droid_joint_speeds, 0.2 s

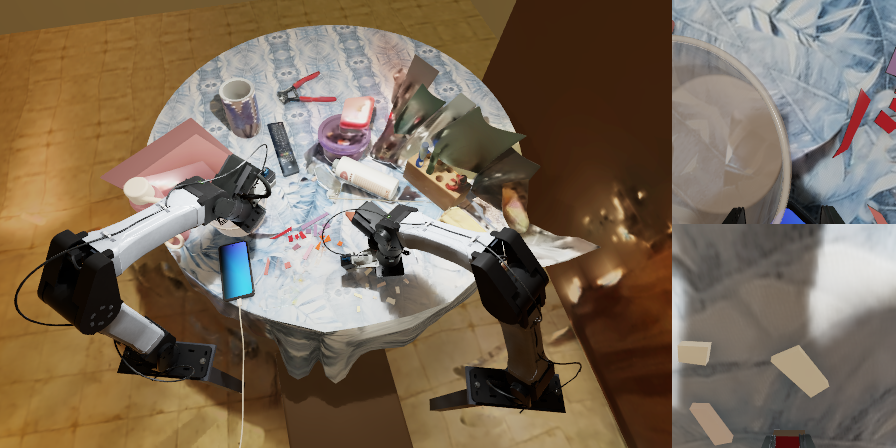R joints 49 124 89 -57 0 -50, 260 -101 13, -1 -3 -100, 99 16 -1, 12. L joints -28 92 67 -41 -7 7, 341 242 119, 41 -8 -91, -51 -85 -16, 37. Camera -108 3 924, 48 3 -88, 8 -100 1

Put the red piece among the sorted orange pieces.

[0.02, -0.04, 0.37, -0.37, -0.06, 0.07, 1.00, 0.00, 0.00, 0.00, 0.00, 0.00, 0.00, 0.61]
